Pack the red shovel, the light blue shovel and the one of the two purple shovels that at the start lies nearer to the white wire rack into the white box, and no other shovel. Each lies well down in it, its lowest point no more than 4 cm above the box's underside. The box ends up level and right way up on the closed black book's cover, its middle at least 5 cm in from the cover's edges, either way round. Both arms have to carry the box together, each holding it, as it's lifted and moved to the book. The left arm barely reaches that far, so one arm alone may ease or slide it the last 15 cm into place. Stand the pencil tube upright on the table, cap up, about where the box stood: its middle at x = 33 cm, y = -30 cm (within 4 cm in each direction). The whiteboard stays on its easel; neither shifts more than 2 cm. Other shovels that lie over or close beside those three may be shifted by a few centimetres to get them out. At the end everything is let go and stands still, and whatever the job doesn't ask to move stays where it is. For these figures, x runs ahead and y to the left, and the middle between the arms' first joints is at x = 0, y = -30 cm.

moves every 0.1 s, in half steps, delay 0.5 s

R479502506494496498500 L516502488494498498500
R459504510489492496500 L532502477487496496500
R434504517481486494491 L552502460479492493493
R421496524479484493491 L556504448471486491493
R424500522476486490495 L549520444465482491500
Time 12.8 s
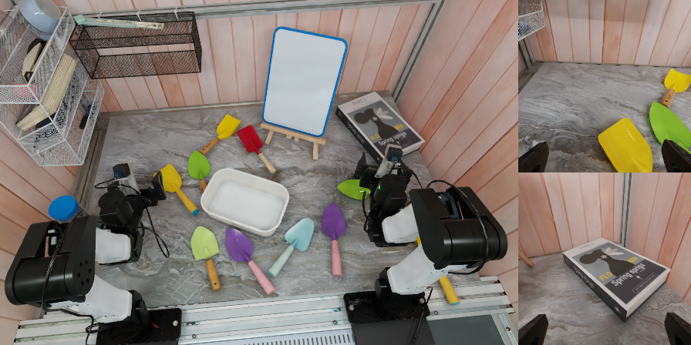C557 R584677379526510596597499474094 L415683371495522597600493506093

R426512521472488489494 L540538439457476491495
R426522517466488487494 L538544438452474492495
R428520515468488488500 L536532444456472493500
R426516517468486488494 L534518444459472491494
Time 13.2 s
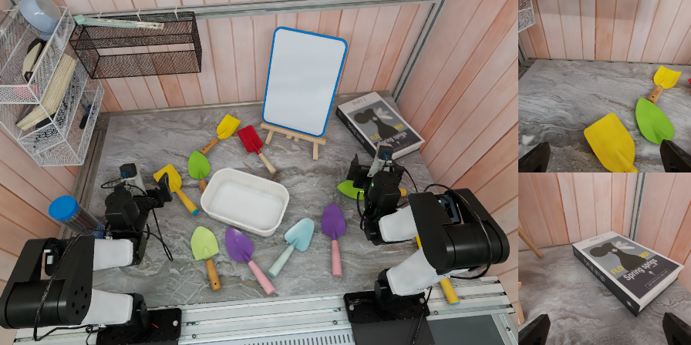C557 R577678381520516597598497481088 L423680368498525597600492504089

R426516517468486488494 L533516441460470494494
R430518516468486488500 L529516440462470494500
R426526515466486487494 L532514439462470494495
R425532512462486488494 L530514438461470496495
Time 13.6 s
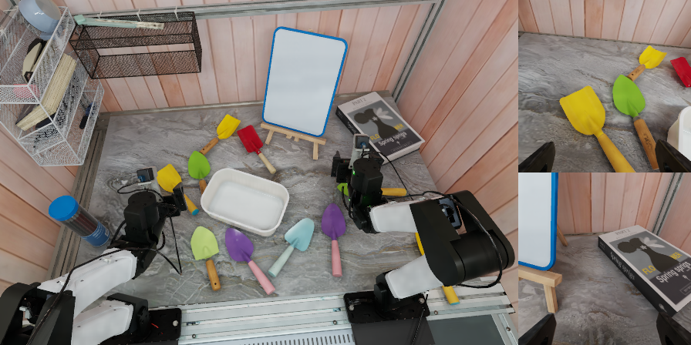C557 R563679385510527596599491492080 L436682359497541591599488509082

R427530511466486489500 L529514442463472497500
R426526510466486489494 L530512438463472497495
R424526510466484489494 L530510436463470497495
R422526507465484491500 L529508440467472498500
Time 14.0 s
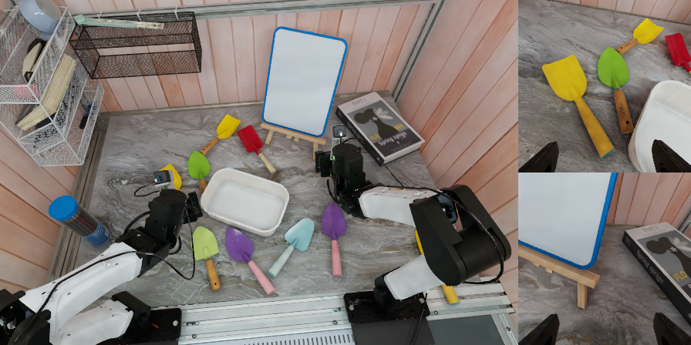C557 R550678389503538592599486503074 L447683351495558582598486516076

R420524507465482491493 L531506441467472498495
R419526506463482491493 L532506437465474498495
R421526505465482491500 L536504438465476498500
R417528504465482491494 L541506435464478495495
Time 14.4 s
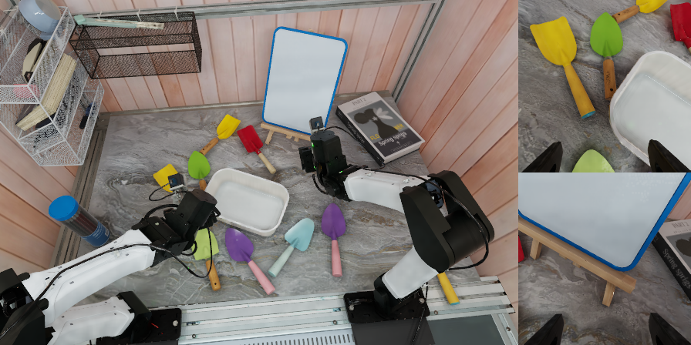C557 R538680393498551586597482514066 L457685343492572569596486526069

R418530500463482491494 L542506433461478496495
R420528500463482491500 L540508433461480496500
R420530500463482491494 L542506431461480496495
R421534497462480488494 L545506430461480496495
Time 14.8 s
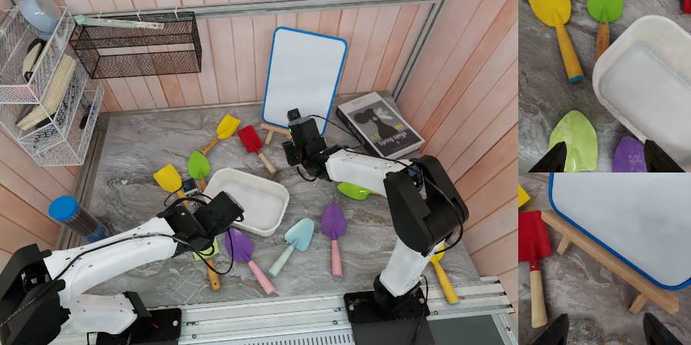C557 R525681397492563577595480526058 L466685336490582556593487536064

R422536495462480488500 L547504431461482498500
R443548489468484490500 L547506431461482498494
R468556482474488490500 L540508433465484499494
R488558477478492489500 L532508439466484500500
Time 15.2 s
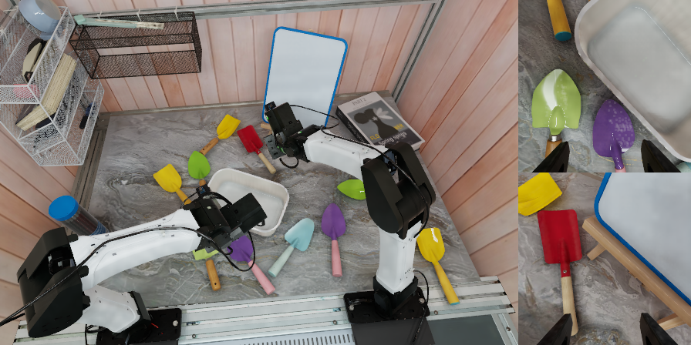C557 R511683401488573567591481537052 L477686328491590542589489544058

R490548484483492493500 L523506446472486504500
R488532492490494497500 L512504460477488506500
R489516495494494498500 L504510468482492505500
R491508495 L496516474486494506500
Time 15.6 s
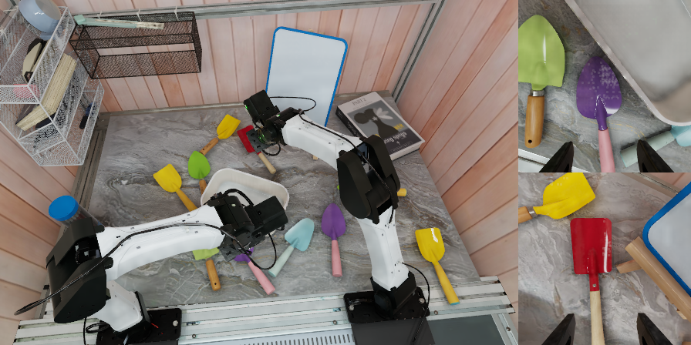C557 R499686404485581557587484546048 L488687320494596526586491551051

R490506497 L493518477487494507500
R491508495 L493520481489496507500
R493508496 L493522481491496510500
R493508496 L493524483491496510500
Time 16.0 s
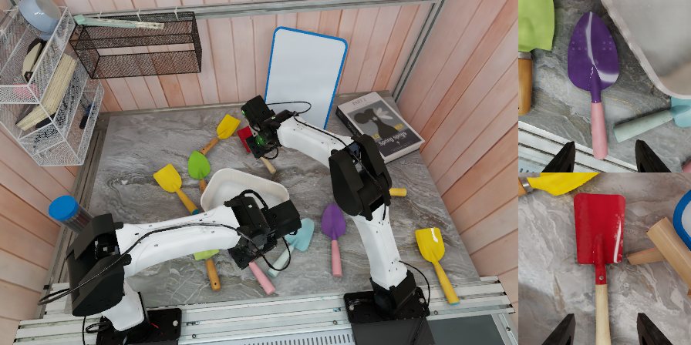C557 R498692402486585550586485549048 L494688314496599515583495555049

R493508496 L491526481491496510500
R491508495 L490520484491496508500
R493508496 L486516485493498508500
R493508496 L483512486495498509500
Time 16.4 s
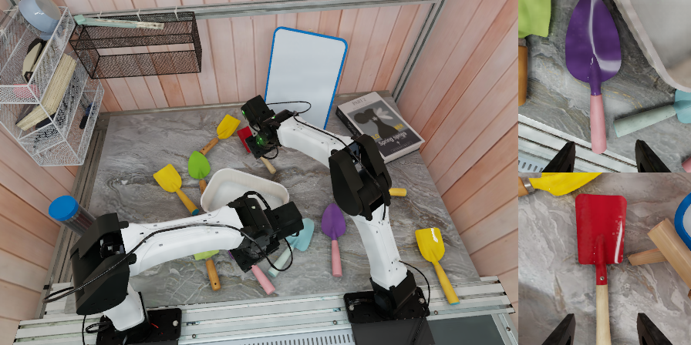C557 R498692402486585550585485550048 L496689313498599511582496557049

R493510496 L481512486495498511500
R493508496 L479510487495498511500
R493508496 L479510487495498511500
R493510496 L478510489495498511500
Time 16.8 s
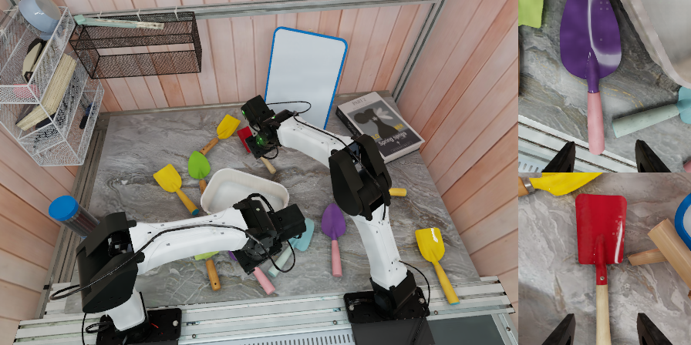C557 R498692402486585550585485550048 L497692312498600509582496557049

R493508496 L478510489495498511500
R493510496 L479510487495498511500
R493508496 L479510487495498511500
R493508496 L479510487495498511500
R493508496 L479510487495498511500
R493508496 L477510487494498513500
R493508496 L478510489495498511500
R493508496 L482508490495500509500
R495508496 L485504493496500507500
R495506496 L487502494496500507500
R497502497 L487502494498500508500
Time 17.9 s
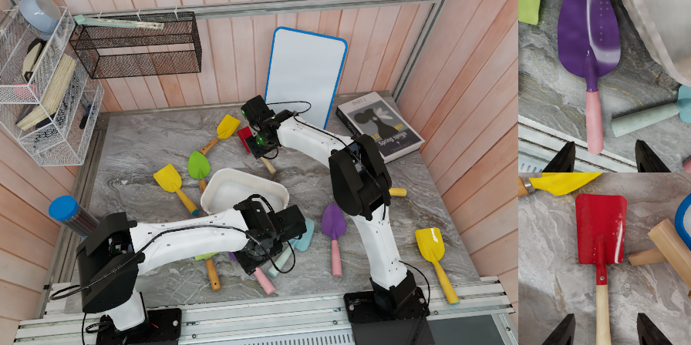C557 R498692402486585550585485550048 L497692311498600509581496558049

L487502496498500508500
L489502496498500506500
L489502496
L489502496
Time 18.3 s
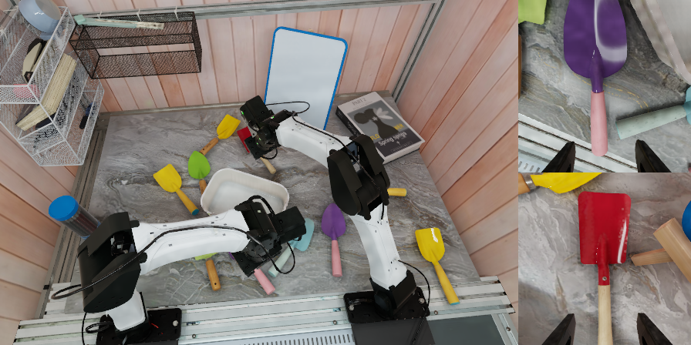C557 R497693402486586549585485551048 L497693311497600508581498558049

L489502496498500506500
L489502496
L489502496
L489502496498500506500
L489502496
R504520501 L490520497
R505538504 L490540497
R507560504 L494558498
R511578504 L504564501
R513578504 L513558506
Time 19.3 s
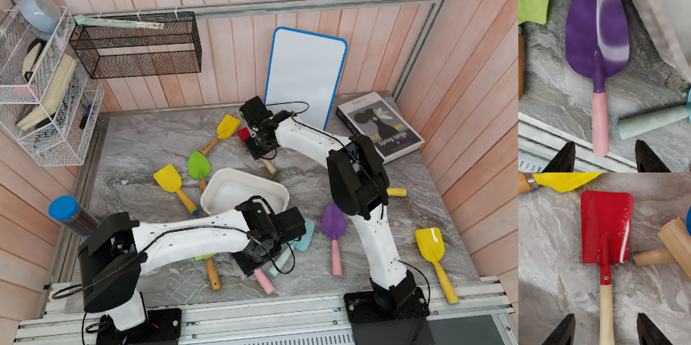C557 R497693401486586549585485551048 L496693310496600508581499558049

R510568507 L519552508504498493500
R507546513 L519540508505498491500
R508534515 L519532508504500493500
R508526513 L517522507504500493500
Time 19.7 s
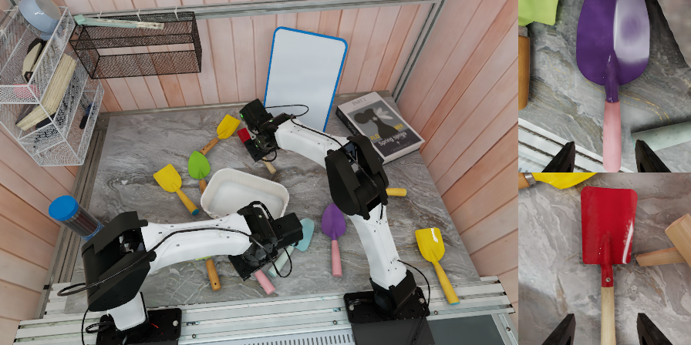C557 R497697401485586549584485551048 L493699309491599505581504558049

R512526510 L515518507502500494500
R513528506 L511518505
R513532504 L509520505
R513526504500502500460 L507514504501500496460
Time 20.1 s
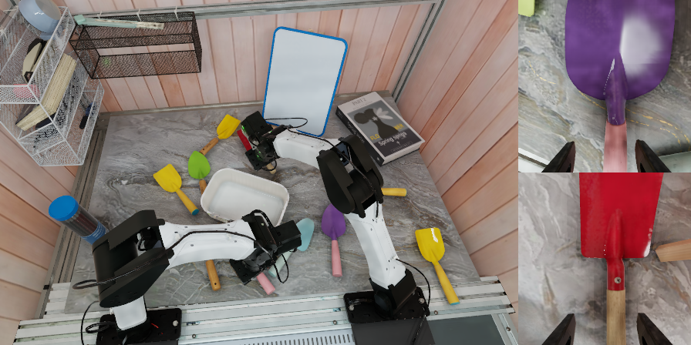C557 R497707400486587547584485552048 L493708309491599505581504558049

R511522504500502500460 L507508504501500496460
R514518502498502499472 L501506503501500498470
R515518500498502499485 L499506502500500500481
R515518500498502499485 L500506500500500500481
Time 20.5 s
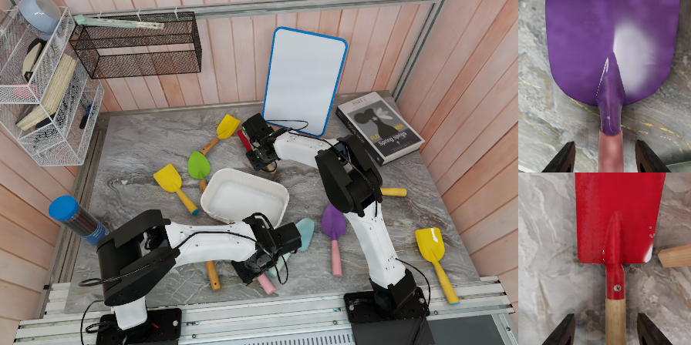C557 R497709402485586549584485552048 L494711309492600506581503558049

R515516500499502497485 L500506500500500500481
R512512502499492497490 L496496492
R510508503499482497490 L492486485
R506498502498470499490 L490476478
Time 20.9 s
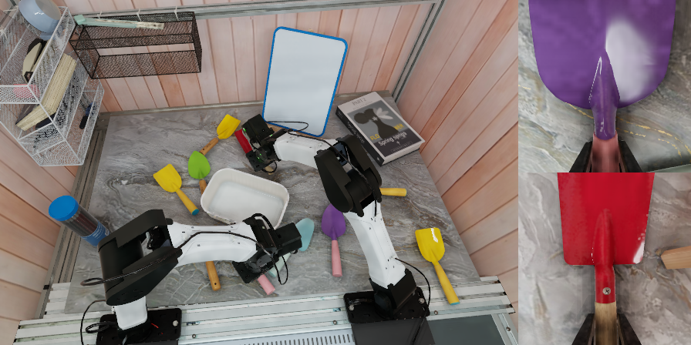C557 R497710402484586549584486552016 L495711310493600507581502558020

R501490503498460499490 L487464473
R498474499498456499490 L489444480
R497458497500456500490 L495426490
R495428496500468500490 L499406497502498494490
R496398501503480503490 L508390502502498492490
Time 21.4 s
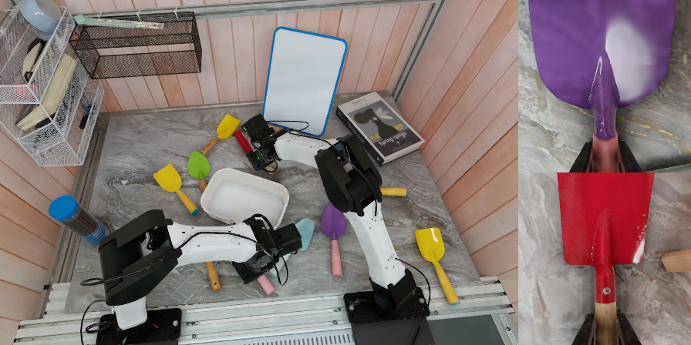C557 R497710402483586548581485556016 L494711309493600507581502558020

R496370505505490504490 L510382503502498492490
R501356503505494506490 L504380501
R506356500505498506490 L497394497
R509366497505498506490 L491406495
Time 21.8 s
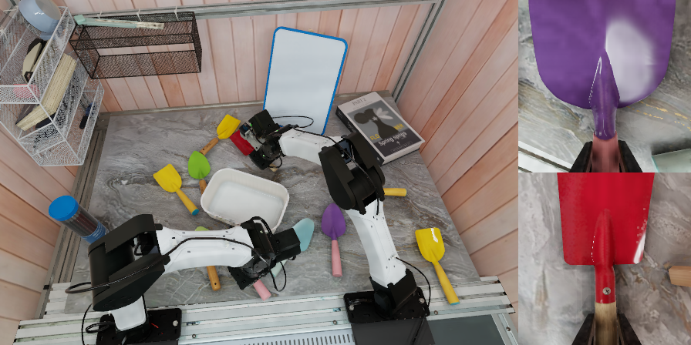C557 R497709402475587542569486571016 L492706305490599506581504558020

R513402493 L489434495
R513434492 L491454495
R513454493 L495468496
R511458497 L503472499
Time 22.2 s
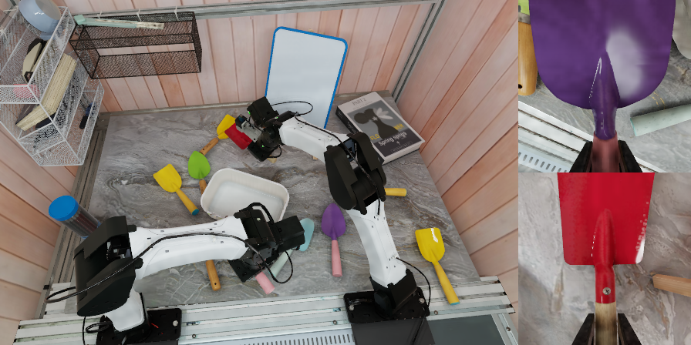C557 R495698403473588540565486575016 L494692306493600507581501558020

R507456504506502506490 L506472500502500492490
R504454508508502507490 L508472500502500492490
R502456507508502507490 L510472503503500490490
R502456507508502507490 L510472503503500490490
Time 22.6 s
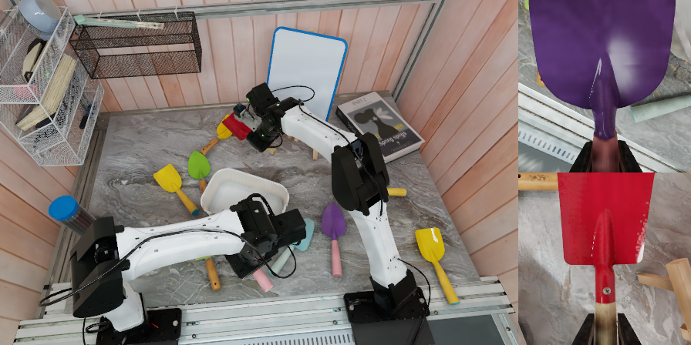C557 R495689403473588539564486576016 L493685306491599506581504558020

R502456507508502507490 L511472504503500490490
R502456507508500507490 L511472504503500490490
R501456509508500507490 L510472503503500490490
R501462509508500507490 L510472503503500490490
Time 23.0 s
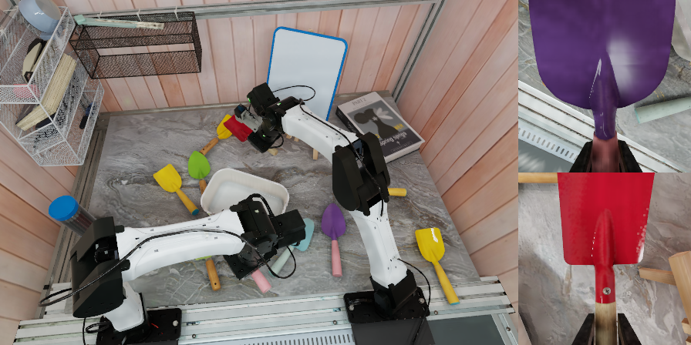C557 R496689402473589538564487576016 L492685305489599505581505558020

R502472507507502504490 L510474503503500490490
R500478506505500504490 L510474503503500490490
R500478506505500504490 L510474503503500490490
R500478506505500504490 L510474503503500490490
R500478506505500504490 L510474503503500490490
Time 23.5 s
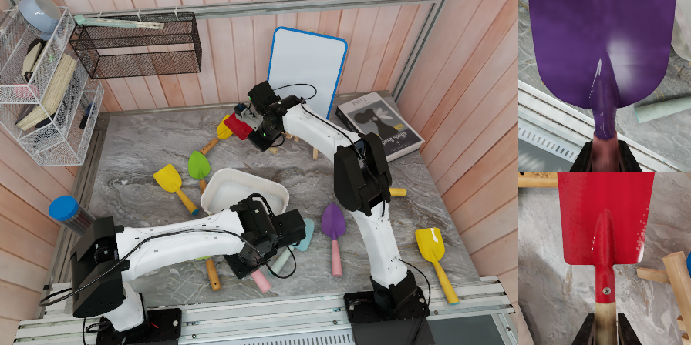C557 R496686402473588539564487576016 L492685305489599505581505558020

R500478506505500504490 L510476503502500492490
R500478506505500504490 L506480502502500494490
R498480506505502504490 L502490501
R499486504
R497494503
R497500503
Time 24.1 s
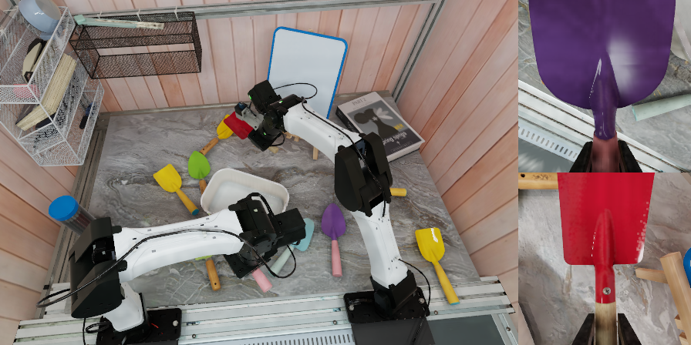C557 R497686402472588539564487576016 L492683306491599506581503558020

R497504503
R497504503
R497504503 L501500523501492498490
R497504503 L500502546501484498490
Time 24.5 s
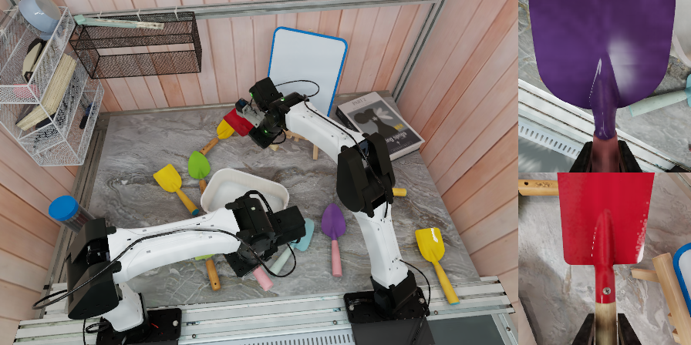C557 R497683402471587541564486575016 L493682306493600507581502558020

R497504503 L501506571501476498490
R497504503 L497514589499470502490
R497504503 L496524587498472506490
R497504501 L497530585496472507490
R497504501 L495528584496470505490
R499504502 L496524587496468505490
